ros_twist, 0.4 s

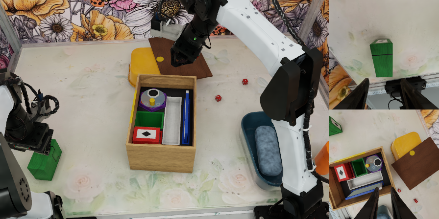R 387 -28 230, 18 38 -91, 91 -42 0, 26. L 190 361 117, 2 0 -100, -24 -97 0, 63. Camera -240 47 813, 61 -4 -79, -6 -100 0

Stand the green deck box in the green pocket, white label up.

right_twist: {linear: {x: 0.000, y: 0.000, z: 0.000}, angular: {x: 0.00, y: 0.00, z: 0.00}}
right_gripper: {position: 0.026}
left_twist: {linear: {x: -0.009, y: 0.006, z: -0.004}, angular: {x: 0.00, y: 0.01, z: 0.05}}
left_gripper: {position: 0.064}
